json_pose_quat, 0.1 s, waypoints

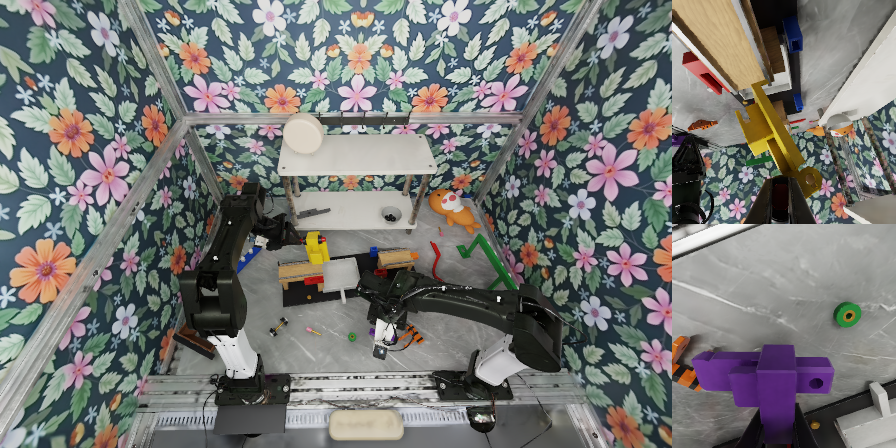R 155 -60 94, 5 5 -100, 31 95 7, 16. L 367 190 220, 13 -66 -74, 98 -2 19, 13. Camera -125 84 908, 63 -1 -78, -2 -100 0
{"right": {"position": [0.155, -0.060, 0.094], "rotation": [0.021, 0.159, 0.987, 0.030], "gripper": 0.016}, "left": {"position": [0.367, 0.190, 0.220], "rotation": [0.308, 0.689, 0.629, -0.185], "gripper": 0.013}}

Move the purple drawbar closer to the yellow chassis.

{"right": {"position": [0.148, -0.072, 0.068], "rotation": [0.009, 0.156, 0.988, 0.006], "gripper": 0.000}, "left": {"position": [0.368, 0.190, 0.220], "rotation": [0.308, 0.690, 0.629, -0.185], "gripper": 0.000}}
